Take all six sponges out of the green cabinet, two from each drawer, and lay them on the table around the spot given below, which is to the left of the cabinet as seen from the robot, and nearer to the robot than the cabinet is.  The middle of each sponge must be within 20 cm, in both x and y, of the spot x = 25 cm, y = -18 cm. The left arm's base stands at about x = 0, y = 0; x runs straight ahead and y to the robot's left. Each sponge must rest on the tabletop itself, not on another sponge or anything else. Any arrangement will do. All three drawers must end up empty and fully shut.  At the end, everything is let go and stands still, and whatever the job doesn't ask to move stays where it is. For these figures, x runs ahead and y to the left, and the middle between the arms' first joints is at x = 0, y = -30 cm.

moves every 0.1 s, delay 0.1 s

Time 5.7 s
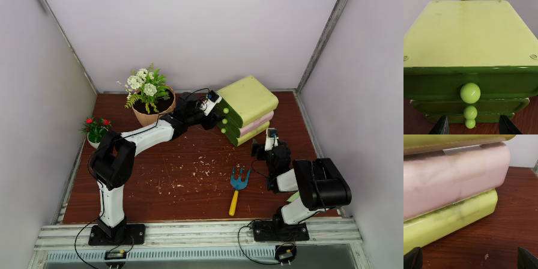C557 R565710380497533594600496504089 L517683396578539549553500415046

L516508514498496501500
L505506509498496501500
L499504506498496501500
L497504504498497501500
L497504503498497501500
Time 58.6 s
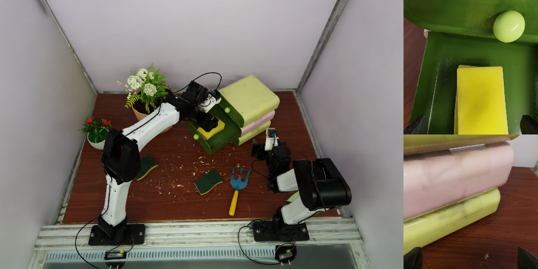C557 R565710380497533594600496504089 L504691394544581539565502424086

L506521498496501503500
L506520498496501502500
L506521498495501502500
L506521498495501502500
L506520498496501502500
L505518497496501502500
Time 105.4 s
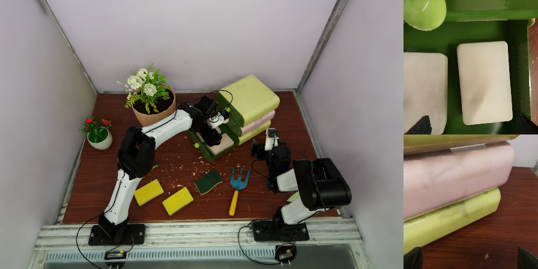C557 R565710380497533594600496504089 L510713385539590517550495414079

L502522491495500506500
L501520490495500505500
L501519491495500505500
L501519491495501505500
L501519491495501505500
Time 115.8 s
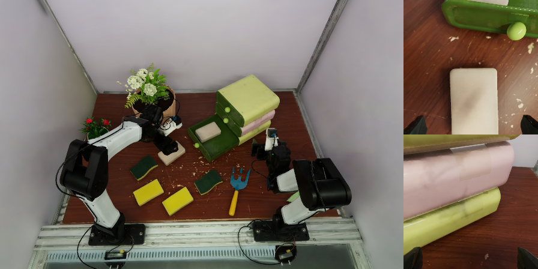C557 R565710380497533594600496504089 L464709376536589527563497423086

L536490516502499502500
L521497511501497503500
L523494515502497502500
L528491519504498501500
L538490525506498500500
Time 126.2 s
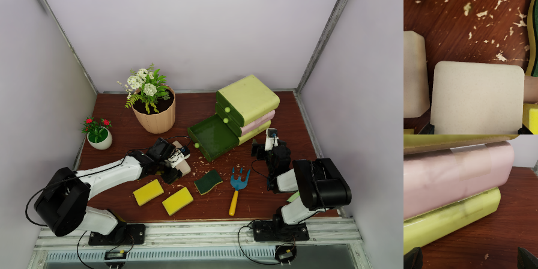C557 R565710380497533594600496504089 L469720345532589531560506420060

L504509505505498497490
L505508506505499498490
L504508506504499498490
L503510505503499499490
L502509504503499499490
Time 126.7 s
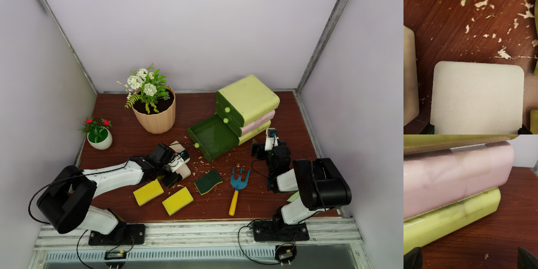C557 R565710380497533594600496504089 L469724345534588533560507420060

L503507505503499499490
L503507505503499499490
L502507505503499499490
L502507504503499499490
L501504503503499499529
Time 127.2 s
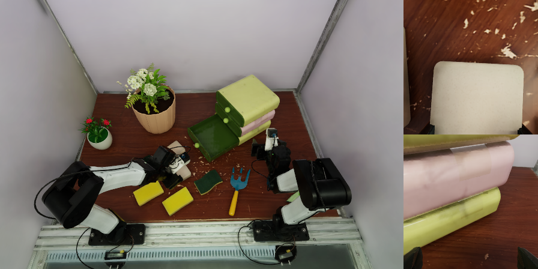C557 R565710380497533594600496504089 L469729345534588533560507420060

L502500504503499499529
L502499504502499499519
L502499504
L501499503
L502499502
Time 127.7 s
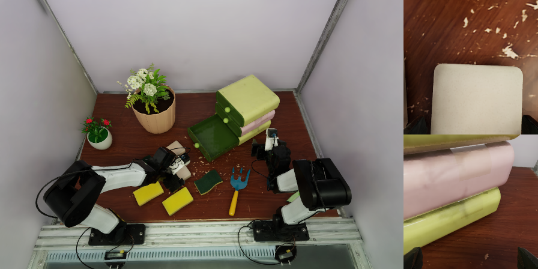C557 R565710380497533594600496504089 L469729345534588533560507420087

L501498502
L501499502
hold
hold
hold
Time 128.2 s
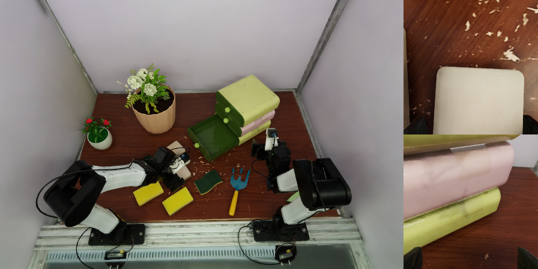C557 R565710380497533594600496504089 L469729346535587535561507421087

hold
hold
L500488499
L500476499
L504461502502501497500
L508449507504502493500
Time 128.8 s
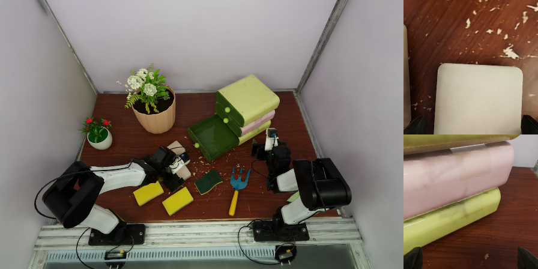C557 R565710380497533594600496504089 L469725346534587535561508421087

L518459514505504487500
L525474518504506483500
L531491523503507483460
L537497530505507483460
L542496534507507483476
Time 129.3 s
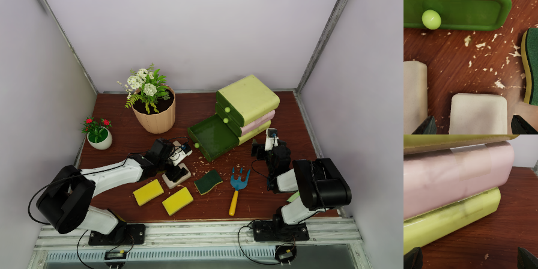C557 R565710380497533594600496504089 L476718351547580537560503420059

L544492537508506484500
L544490539509505486500
L536488533508504489500
L533488528506503491500
L532488524504502493500
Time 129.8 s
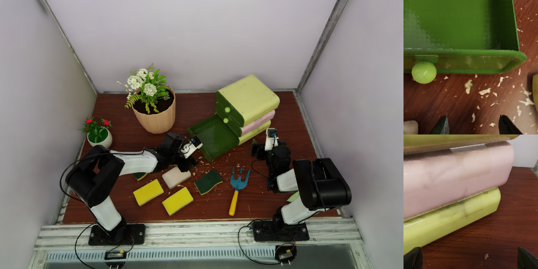C557 R565710380497533594600496504089 L489722364557572539556500417046

L536489525505502491500
L540491524506502490500
L542492524507502487500
L544490526509501485500
L540486525509501485500
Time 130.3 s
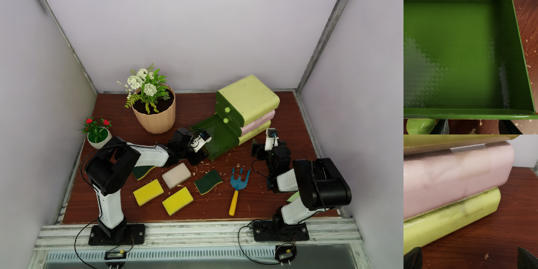C557 R565710380497533594600496504089 L500723372562567541556500417046

L542482527510501484500
L544480529511501483500
L541480527511501483500
L540480525510501485500
L537481523509501487500
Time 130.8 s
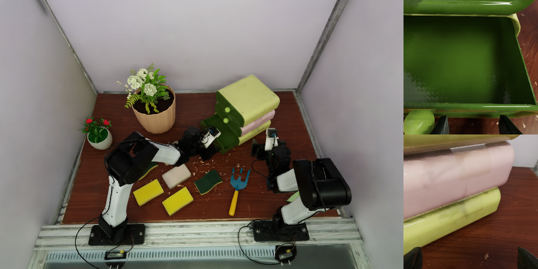C557 R565710380497533594600496504089 L513724381570554547556499417046

L535480522508501488500
L529482519507501490500
L523485515506501492500
L520487513505501494500
L518488511504501495500
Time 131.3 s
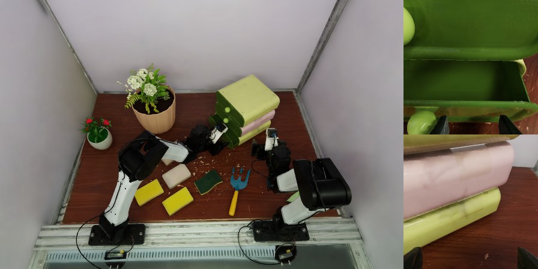C557 R565710380497533594600496504089 L523722387575545549555499417046

L516489510503501496500
L514490509503501497500
L513492508502500498500
L512495508
L511497507
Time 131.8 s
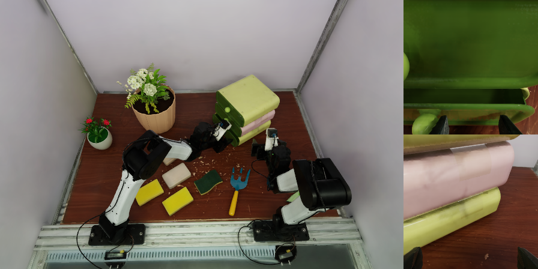C557 R565710380497533594600496504089 L528720390576542550555499417046

L508498505
L505498503
L503498502
L503498502
L503498502
L503498502
L503498502
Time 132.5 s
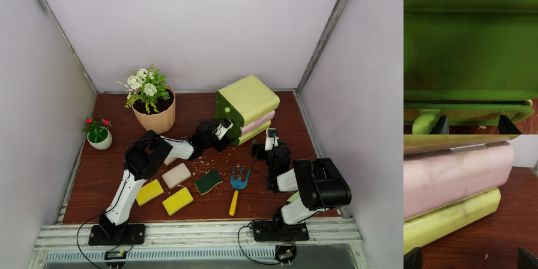C557 R565710380497533594600496504089 L529720391576542550555499417046

L502498502
L501498501
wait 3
L492495495
L484491490
L473480483
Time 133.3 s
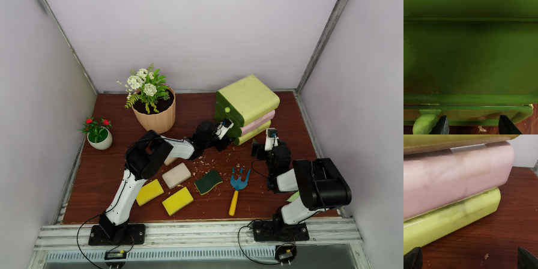C557 R565710380497533594600496504089 L529721391576543550555499417046

L466461480
L472435484504501496500
L475424489505501495500
L478435492503501497540
L478455489500501500540
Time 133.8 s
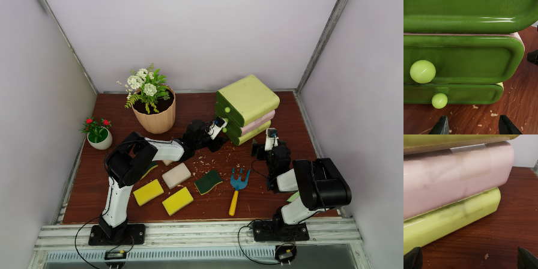C557 R565710380497533594600496504089 L521705385577539551555499417054

L483481490498502503525
L486498491497502504500
L489505493497502504500
L490503494498501502500
L491500495
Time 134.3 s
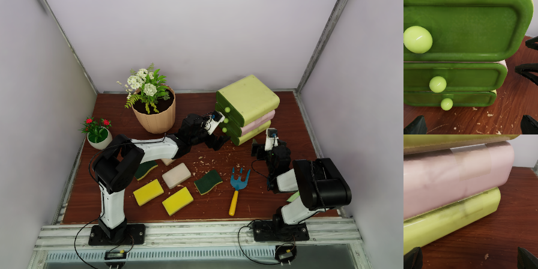C557 R565710380497533594600496504089 L519697383577540550555499416087

L491499496
L493495498
L496491499
L499493499
L500498499
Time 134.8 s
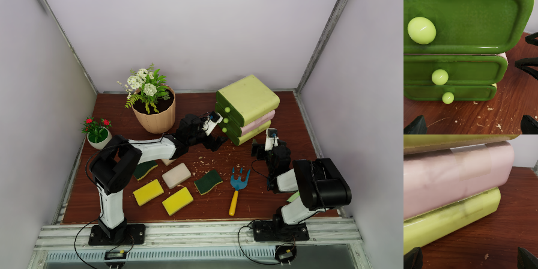C557 R565710380497533594600496504089 L516696382577540550554499416087

L500503499
L500503500
L500502500
hold
hold
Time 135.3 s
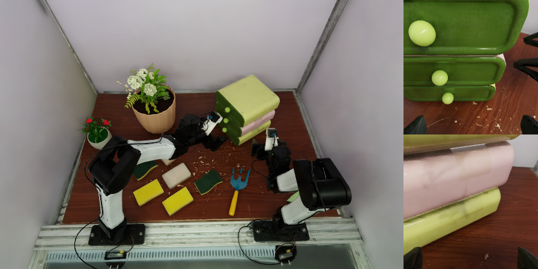C557 R565710380497533594600496504089 L516696382577540549554499416087

hold
hold
hold
hold
hold
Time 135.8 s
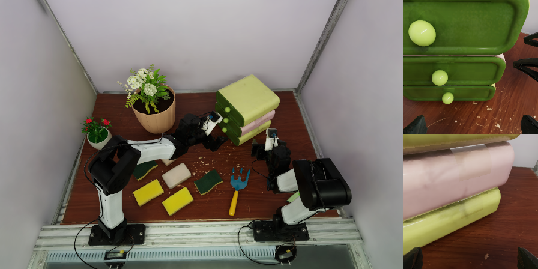C557 R565710380497533594600496504089 L516696382577540549554499416087

hold
hold
hold
hold
hold
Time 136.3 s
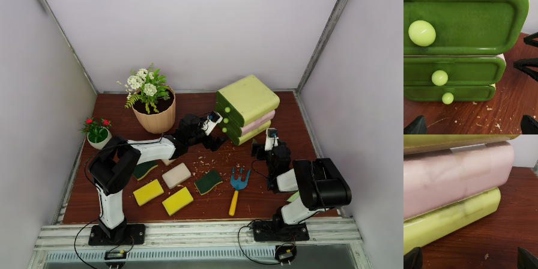C557 R565710380497533594600496504089 L516696382577540549554499416087

done
